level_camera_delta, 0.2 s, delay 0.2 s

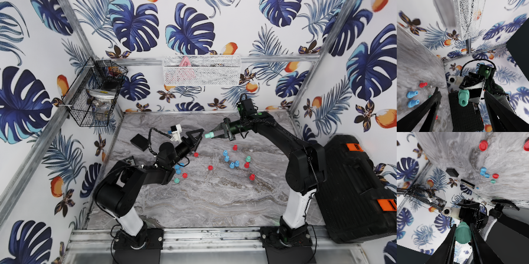R 56 646 511, -89 45 0, 25 51 -82, 25. L -2 641 506, 73 -12 67, 9 -96 -27, 79. Camera 881, -1 77 63, 100 2 0

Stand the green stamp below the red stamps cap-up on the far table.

R525521517518486484495 L442523503483489522505
